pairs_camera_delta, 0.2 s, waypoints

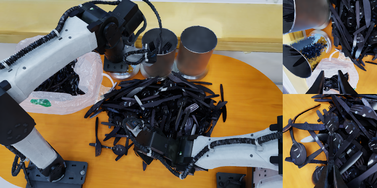R -6 157 696, -48 -2 88, 66 -67 34, 11. L -67 -99 658, 5 17 98, -6 98 -16, 25. Camera 729, -3 -47 -88

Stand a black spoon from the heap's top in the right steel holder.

R: position x=+0 y=-3 z=-5 rotation rx=+0.0 ry=+0.6 rz=+0.4 grip=-9 | L: position x=-22 y=+16 z=-19 rotation rx=-1.4 ry=+4.6 rz=-21.8 grip=-2
